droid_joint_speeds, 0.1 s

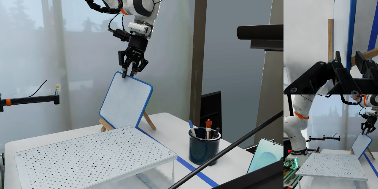R joints 1 28 24 -85 -5 91 112, 550 228 243, -36 -2 -93, 93 4 -36, 31. Camera 156 -612 404, 46 85 -25, 88 -48 0

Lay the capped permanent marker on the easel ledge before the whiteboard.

[0.07, 0.06, 0.00, 0.37, -0.13, -0.23, -0.13, 0.64]
